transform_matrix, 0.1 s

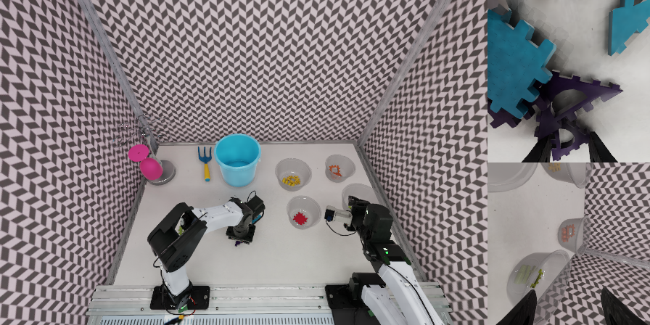R 276 -319 157, 87 -8 -48, 48 -3 87, 64. L 204 93 13, -1 0 -100, -28 -96 0, 37. Camera -103 74 892, 63 1 -78, 0 -100 -1
right matrix: 0.079 0.484 0.871 0.276 0.997 -0.027 -0.076 -0.319 -0.013 0.874 -0.485 0.157; gripper: 0.064
left matrix: 0.960 -0.280 -0.009 0.204 -0.280 -0.960 0.000 0.093 -0.009 0.002 -1.000 0.013; gripper: 0.037

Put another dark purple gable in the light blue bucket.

right matrix: 0.084 0.474 0.877 0.275 0.996 -0.029 -0.080 -0.320 -0.013 0.880 -0.475 0.159
left matrix: 0.962 -0.272 -0.029 0.192 -0.271 -0.962 0.021 0.101 -0.033 -0.013 -0.999 0.022; gripper: 0.017
